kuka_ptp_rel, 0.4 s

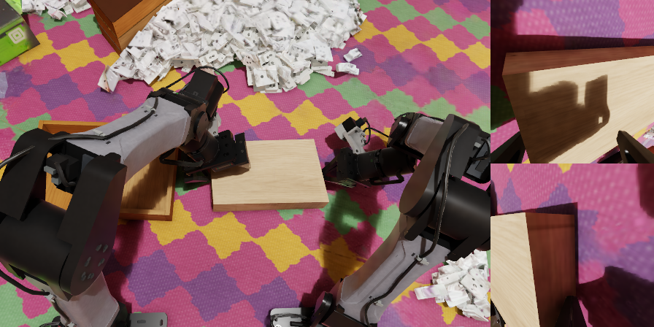R joints -28 115 66 -53 -39 -32, 310 -234 22, 16 64 -75, 5 -76 -64, 0. L joints -25 104 68 -42 24 -33, 305 -15 60, 0 -44 -90, 11 -89 44, 90. Camera 0 8 716, 44 -9 -90, -3 -100 8

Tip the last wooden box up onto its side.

R: PTP_REL {A1 0.47, A2 -0.45, A3 -0.66, A4 1.16, A5 0.06, A6 0.87}
L: PTP_REL {A1 -0.44, A2 -1.51, A3 6.44, A4 -7.46, A5 0.47, A6 -0.33}
L: GRIP(83.7)
